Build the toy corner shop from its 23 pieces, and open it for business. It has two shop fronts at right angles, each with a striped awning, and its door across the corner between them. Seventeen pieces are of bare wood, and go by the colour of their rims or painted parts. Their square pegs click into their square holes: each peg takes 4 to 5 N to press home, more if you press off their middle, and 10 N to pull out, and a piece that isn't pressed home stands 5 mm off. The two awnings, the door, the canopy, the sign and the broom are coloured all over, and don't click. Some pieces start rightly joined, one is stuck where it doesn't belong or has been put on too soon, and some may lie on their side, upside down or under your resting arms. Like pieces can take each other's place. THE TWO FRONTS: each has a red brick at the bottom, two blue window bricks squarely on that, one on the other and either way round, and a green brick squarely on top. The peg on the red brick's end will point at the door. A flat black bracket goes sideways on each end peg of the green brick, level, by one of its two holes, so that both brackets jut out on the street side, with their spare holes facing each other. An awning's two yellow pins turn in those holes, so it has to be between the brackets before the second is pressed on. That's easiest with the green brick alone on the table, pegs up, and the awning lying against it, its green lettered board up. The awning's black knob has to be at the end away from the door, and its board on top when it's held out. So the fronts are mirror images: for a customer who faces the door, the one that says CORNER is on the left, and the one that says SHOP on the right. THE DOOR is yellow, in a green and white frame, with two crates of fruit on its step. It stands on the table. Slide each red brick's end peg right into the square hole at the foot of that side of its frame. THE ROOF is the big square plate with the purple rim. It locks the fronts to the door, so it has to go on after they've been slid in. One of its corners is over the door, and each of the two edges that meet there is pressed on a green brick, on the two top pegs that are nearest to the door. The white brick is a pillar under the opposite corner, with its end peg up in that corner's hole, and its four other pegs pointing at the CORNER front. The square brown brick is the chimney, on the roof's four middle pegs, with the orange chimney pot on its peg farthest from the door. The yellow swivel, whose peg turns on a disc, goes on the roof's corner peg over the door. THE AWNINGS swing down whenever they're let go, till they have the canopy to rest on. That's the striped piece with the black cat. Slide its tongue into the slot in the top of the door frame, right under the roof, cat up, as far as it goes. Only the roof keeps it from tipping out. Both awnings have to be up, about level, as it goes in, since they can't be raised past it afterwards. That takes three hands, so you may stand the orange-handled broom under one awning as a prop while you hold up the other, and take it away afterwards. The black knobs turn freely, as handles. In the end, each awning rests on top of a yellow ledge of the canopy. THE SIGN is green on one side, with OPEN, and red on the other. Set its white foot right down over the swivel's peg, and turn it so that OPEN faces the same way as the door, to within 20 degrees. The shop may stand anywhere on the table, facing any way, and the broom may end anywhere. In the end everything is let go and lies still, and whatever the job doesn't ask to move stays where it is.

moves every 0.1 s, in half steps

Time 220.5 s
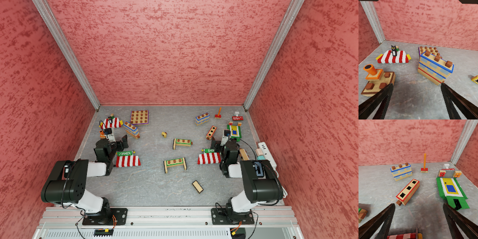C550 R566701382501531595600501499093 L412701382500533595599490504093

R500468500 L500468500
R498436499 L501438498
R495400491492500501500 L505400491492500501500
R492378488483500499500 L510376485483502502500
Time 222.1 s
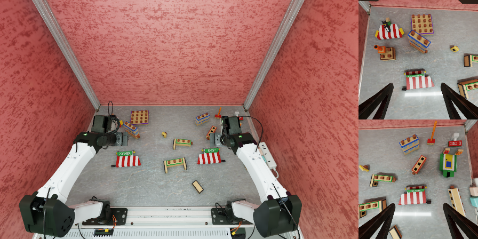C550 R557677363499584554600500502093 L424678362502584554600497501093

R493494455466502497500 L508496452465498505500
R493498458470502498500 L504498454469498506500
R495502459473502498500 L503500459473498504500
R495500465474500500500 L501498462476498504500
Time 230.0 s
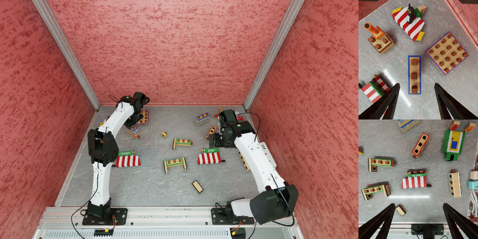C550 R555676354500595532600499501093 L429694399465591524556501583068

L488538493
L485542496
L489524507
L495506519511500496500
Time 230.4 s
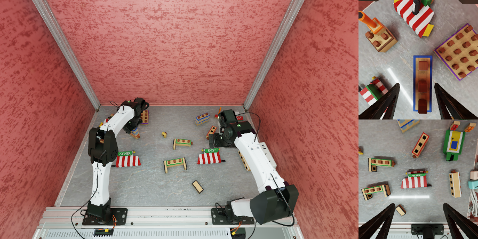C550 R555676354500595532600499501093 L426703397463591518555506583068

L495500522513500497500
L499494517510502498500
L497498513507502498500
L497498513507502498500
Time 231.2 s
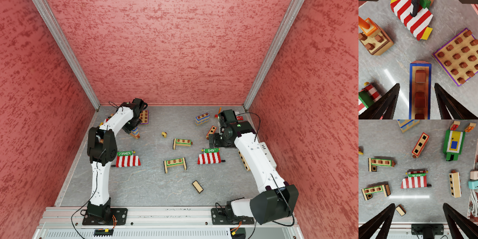C550 R555676354500595532600499501093 L425706399463591521554503584068

L498510509
L498508506
L501506506
L502504504
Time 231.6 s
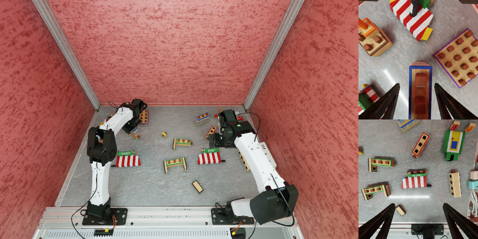C550 R555676354500595532600499501093 L424707399463591521554502584068

L502502504
L502502504
L503502503
L503502503
L503502503
L503502503
L503502503
L503502503
hold
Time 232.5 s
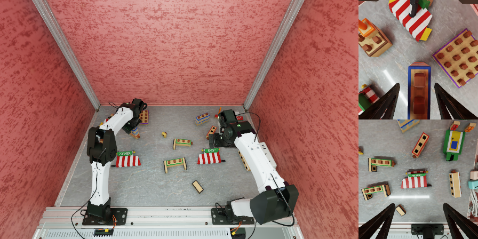C550 R555676354500595532600499501093 L424707400463591522555502584068

hold
hold
hold
L501502498501502498460
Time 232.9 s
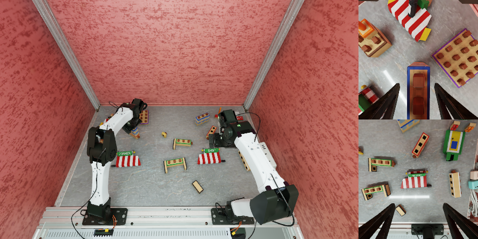C550 R555676354500595532600499501093 L424707400464590522555502583059

L501502498501500498460
L503498500501500498469
L502492501501500498487
L502492501501500498487
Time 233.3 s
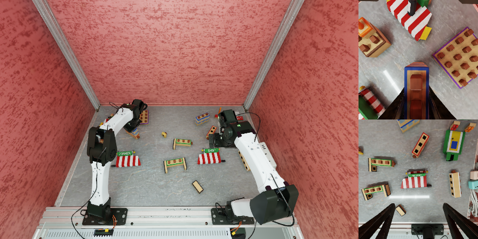C550 R555676354500595532600499501093 L424708400464590522556502583031

L500492500501500498488
L500492500
L502492501
L502492501
L502492501
L502492501
L502492501
L502492501
L502492501
L502492501
L500492500
L502492501
L502494501
L502492501
L500462503
L502432504
L490394502506496499490
L477374494507492501490
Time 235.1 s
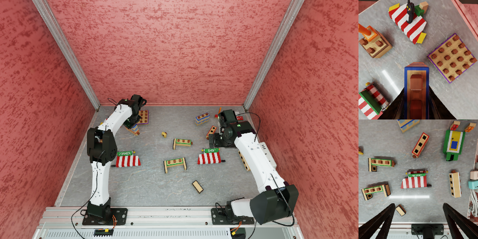C550 R555676354500595532600499501093 L425698402465591525556499583031

L451378465507484504490
L429380441509476505490
L414384418512470505490
L406374409519464505490
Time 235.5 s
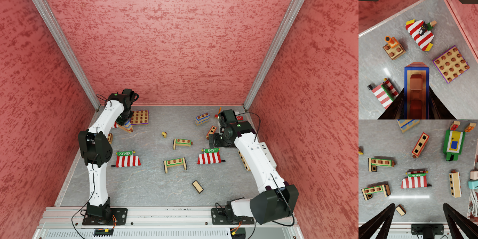C550 R555676354500595532600499501093 L415686396464591522547498588031

L431396432519472505490
L441418440518476507490
L448442441515476507490
L443450431512474507490
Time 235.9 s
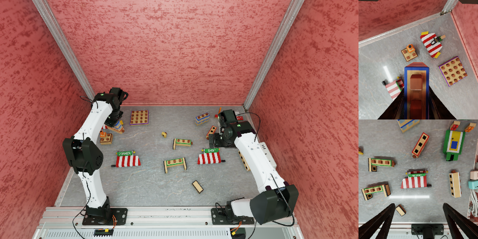C550 R555676354500595532600499501093 L407677386461590520537495593031

L452448452515478507490
L448444447518478507490
L447450438516476508490
L442458423515472507490
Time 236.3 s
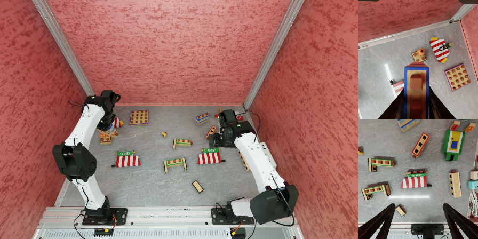C550 R555676354500595532600499501093 L400674377458589518527494596031

L453456448516478508490
L455464444516478508490
L456476440514476509490
L449486424512472507490
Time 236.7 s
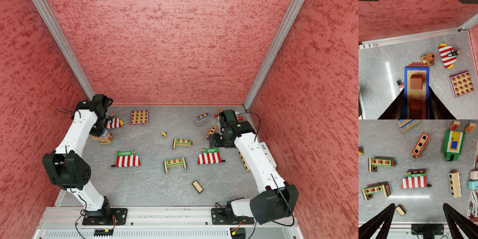C550 R555676354500595532600499501093 L394674367456589514517493598031

L458478444514478509490
L461484447514478509490
L464494444512478507490
L459510430508474506490
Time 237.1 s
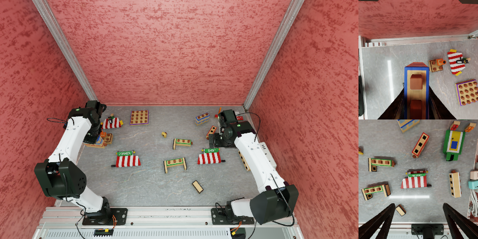C550 R555676354500595532600499501093 L388676357455589509507493600031

L467498446509480508490
L474504453511480506490
L476514451509480505490
L472528437505478504490
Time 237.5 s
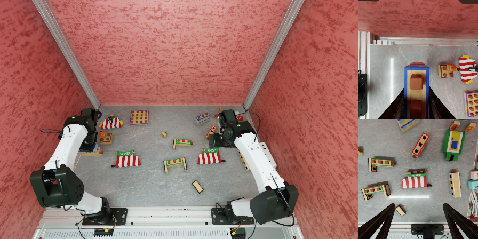C550 R555676354500595532600499501093 L385682347455589503497496600031

L477514455506482505490
L485518462505484504490
L487528463506486502490
L486542452502484501490
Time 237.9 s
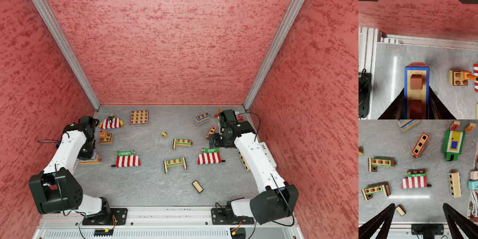C550 R555676354500595532600499501093 L382689339456590496490500600031

L489528463504486501490
L494520479506490502490
L496518486507492501490
L496522483504492501490
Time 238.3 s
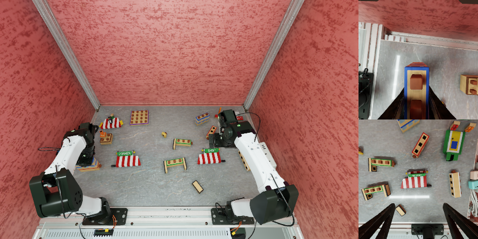C550 R555676354500595532600499501093 L382695334458590491486504599031

L496520483504492501490
L497512487506494502490
L497508495509494502490
L497506497509496502490
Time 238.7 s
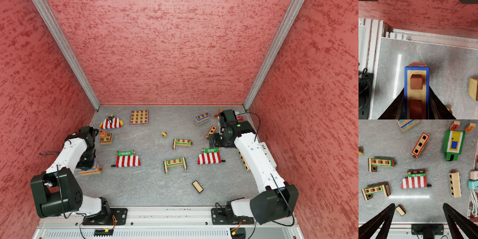C550 R555676354500595532600499501093 L382700332460591489484505599031

L497506500509496505490
L497506500509496505490
L497506500507496504490
L497500500507496504490
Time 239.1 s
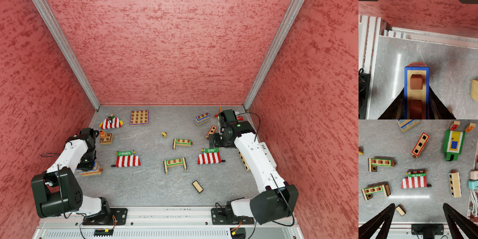C550 R555676354500595532600499501093 L382702332460591489484504599031

L497496500507496504490
L497494500506496505490
L497492497505496504490
L497492497505496504490
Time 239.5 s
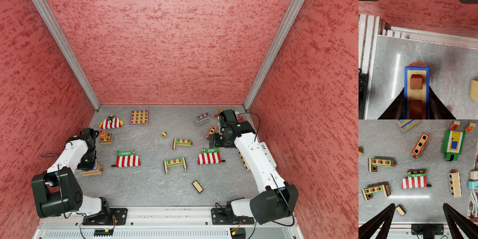C550 R555676354500595532600499501093 L382703333460591490484503599031

L497492497505498504490
L497492497505498504490
L497492497505498504490
L498492496505498504490
L498492496505498504490
L498490496505498504490
L497490497505498504490
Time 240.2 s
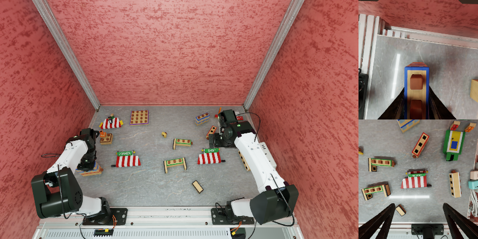C550 R555676354500595532600499501093 L382703332460591490484503599031

L497490497505498504490
L498490499505498504490
L497490497505498504490
L496500499
L494510498
L494510498
L494508501503496503490
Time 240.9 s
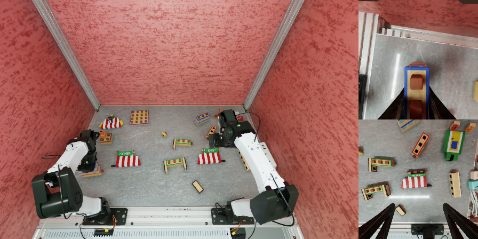C550 R555676354500595532600499501093 L382705332460591490483503599031

L495508503
L495508503
L496512499
L496512499
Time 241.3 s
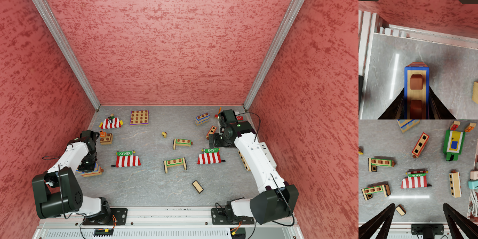C550 R555676354500595532600499501093 L381706332459591491483502598031

L496514499
L497514500
L497510500
L497506500
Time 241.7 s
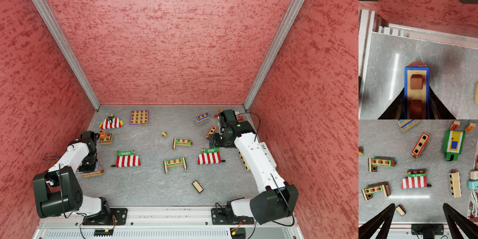C550 R555676354500595532600499501093 L381708332459591491483502598031

L497504500
L497504500
L497504500
L497504500
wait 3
L498504499
hold
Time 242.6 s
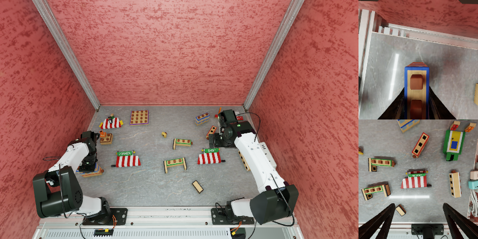C550 R555676354500595532600499501093 L381708332459591491482501598031

L500502497
L500502497
L500502497
L500504497498500499528
L501502498500500500528
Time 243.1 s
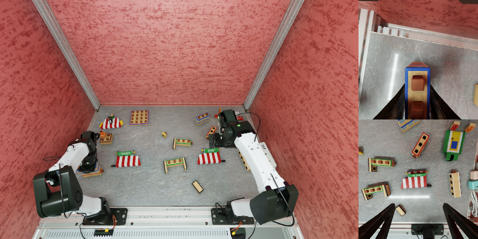C550 R555676354500595532600499501093 L381708332459591492482501598048

L501500496498500499519
L503494497
L503492497
L503492497
L517462498
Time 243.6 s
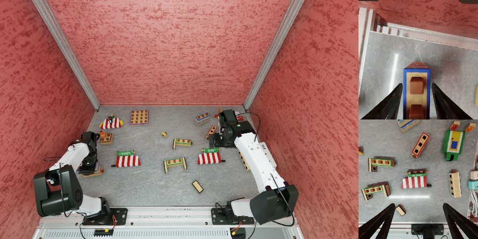C550 R555676354500595532600499501093 L380709332459591492481501598057

L530434502
L546404517503514497500
L555390528508528494500
L560404524510538488505
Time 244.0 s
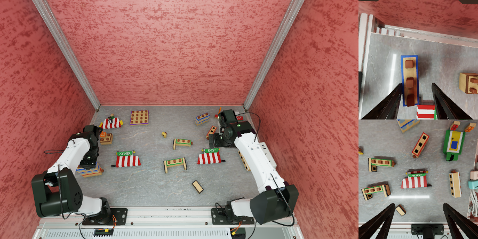C550 R555676354500595532600499501093 L385698338458591498488496599058

L563422518508546484505
L567442517504552480507
L569454521504558480500
L569458524505560478506
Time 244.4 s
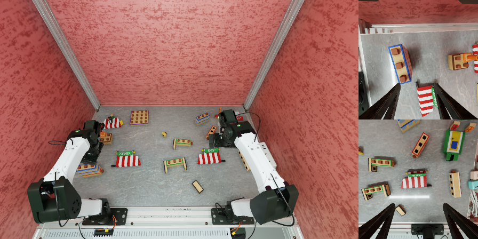C550 R555676354500595532600499501093 L393692342465593509509493599066

L570458525509562479500
L571458528511562481505
L571460530513564482500
L573460535515564482500
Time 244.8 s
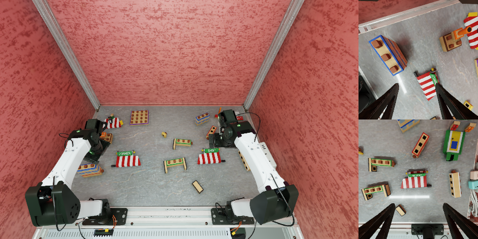C550 R555676354500595532600499501093 L401690345477596517534491594072

L573462535517564483500
L574460536520564483505
L574460536521564484505
L573460535523564485505
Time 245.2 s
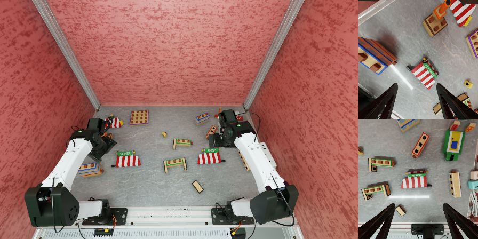C550 R555676354500595532600499501093 L409689349490596525556485581076

L574462533526566485500
L574462530526566485500
L576466527524566486500
L577472523524566486505
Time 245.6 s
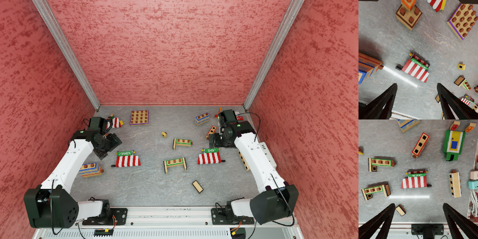C550 R555676354500595532600499501093 L417688353503594534575475562079

L579476521526566488505
L577476520527566489505
L579472521530566489500
L577470520531566487500
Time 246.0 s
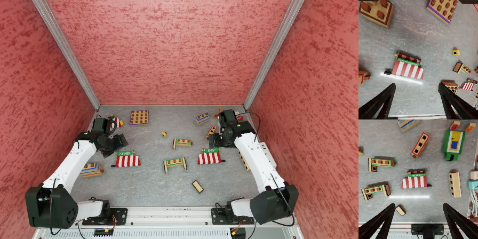C550 R555676354500595532600499501093 L426689356516591537587469538084

L577470520533566488500
L577470517534564487500
L580472517536566488500
L579472514536564488507
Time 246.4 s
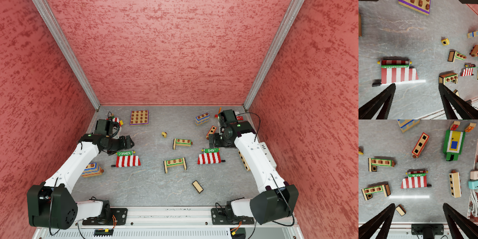C550 R555676354500595532600499501093 L434690358530587540592463511086

L579472514537564487507
L579474511539564488505
L578478510540564486500
L577480507540564486500
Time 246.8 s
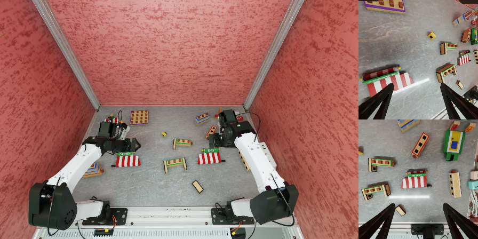C550 R555676354500595532600499501093 L441692358543581541590461483092

L577482504540564486500
L578484503543564486500
L578484500543564486500
L576484496544562485500
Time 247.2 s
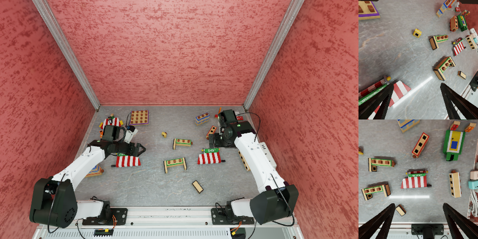C550 R555676354500595532600499501093 L449695358555574538582462456092

L575484495547562484500
L573488490548562483500
L571488486548562483500
L571490481549562481500
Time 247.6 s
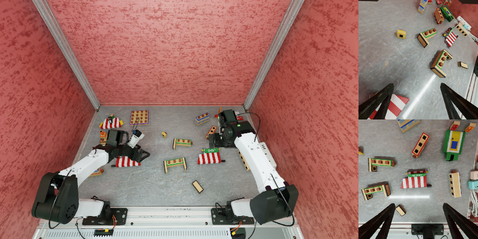C550 R555676354500595532600499501093 L456700356566567534567467433092

L570490478552560481500
L568494471554560479500
L567496467554558479500
L563500459555558478500
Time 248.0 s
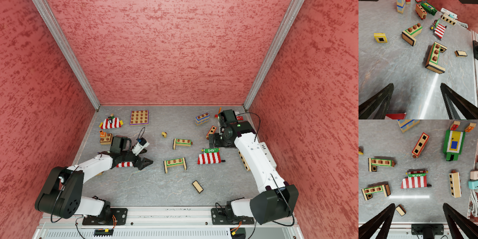C550 R555676354500595532600499501093 L462707350576559528549477416092

L561500455553556477500
L551486467546546479500
L546480473542538478500
L542476478538532479500
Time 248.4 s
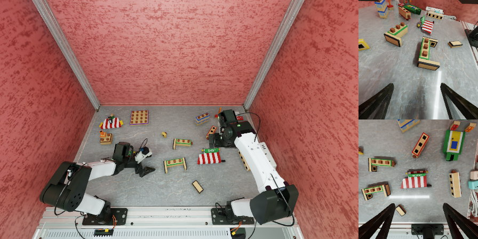C550 R555676354500595532600499501093 L467713344583552523533488407092

L540482474534530481500
L536484475528528485500
L533476483526524485500
L533474488521520484500
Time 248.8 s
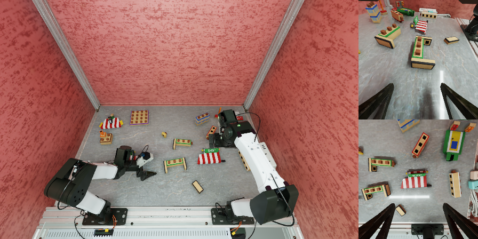C550 R555676354500595532600499501093 L469715341585548521527494404092

L535474493517518486500
L536476494513516487500
L535476495512516489500
L535478498510514488500
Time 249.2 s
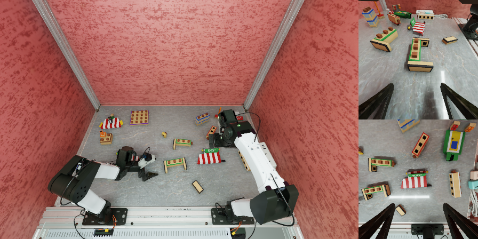C550 R555676354500595532600499501093 L472716340587546519523497403092

L530478499509512489500
L526476500509510489500
L521472499510508491500
L518474500508508491500
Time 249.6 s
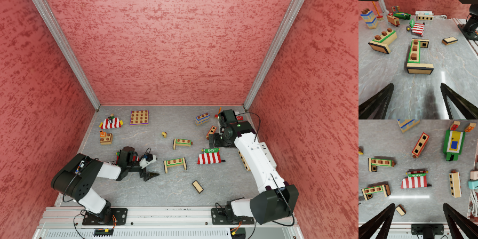C550 R555676354500595532600499501093 L473716341587545519523498403092

L515476497506508492500
L515478497506510492500
L517478496506510492500
L517478496506510492500
L515478497506510492500
L517478496506510492500
L517478496506510492500
L517476496506510492500
L515478497506510492500
L517478496506510492500
L527490496506510492500
L538502498508510494500
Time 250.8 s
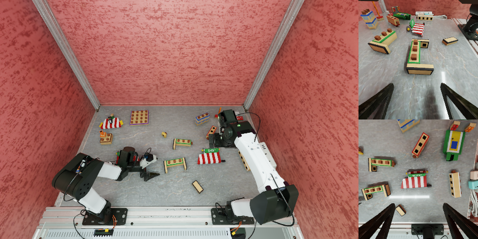C550 R555676354500595532600499501093 L474717341587545519522497403092

L537502497507510495500
L537496502508508494500
L536486509510508491500
L535484508510508491500
